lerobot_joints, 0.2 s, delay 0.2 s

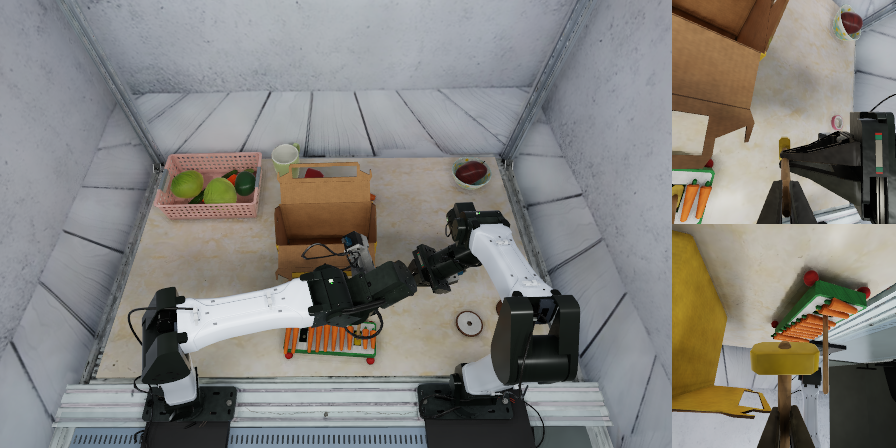R joints 2 85 62 -75 -49 73, 218 -171 167, -11 74 -66, -97 -22 -8, 7. L joints -74 104 94 -44 -28 -83, 201 -126 227, 60 -38 -71, 12 -83 55, 7. Camera -140 -36 950, 55 1 -83, 0 -100 -2
{"right_j1.pos": 1.9, "right_j2.pos": 85.5, "right_j3.pos": 62.3, "right_j4.pos": -75.0, "right_j5.pos": -48.5, "right_j6.pos": 73.0, "right_grip.pos": 7, "left_j1.pos": -74.5, "left_j2.pos": 103.8, "left_j3.pos": 94.4, "left_j4.pos": -44.1, "left_j5.pos": -28.4, "left_j6.pos": -83.3, "left_grip.pos": 7}

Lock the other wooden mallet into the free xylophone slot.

{"right_j1.pos": 2.0, "right_j2.pos": 85.6, "right_j3.pos": 62.4, "right_j4.pos": -75.2, "right_j5.pos": -48.8, "right_j6.pos": 72.7, "right_grip.pos": 0, "left_j1.pos": -74.1, "left_j2.pos": 103.8, "left_j3.pos": 93.7, "left_j4.pos": -43.0, "left_j5.pos": -27.6, "left_j6.pos": -83.2, "left_grip.pos": 0}
